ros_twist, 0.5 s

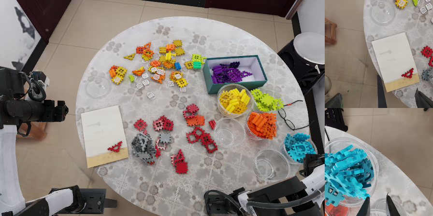R 133 -594 132, 24 -34 -91, -96 5 -28, 18. L 272 346 314, 45 -2 -89, -1 -100 2, 92. Camera -17 -10 927, 44 -2 -90, 1 -100 2

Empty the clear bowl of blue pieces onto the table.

right_twist: {linear: {x: 0.011, y: -0.016, z: -0.029}, angular: {x: -0.02, y: 0.00, z: 0.01}}
right_gripper: {position: 0.017}
left_twist: {linear: {x: 0.000, y: 0.000, z: 0.000}, angular: {x: 0.00, y: 0.00, z: 0.00}}
left_gripper: {position: 0.092}
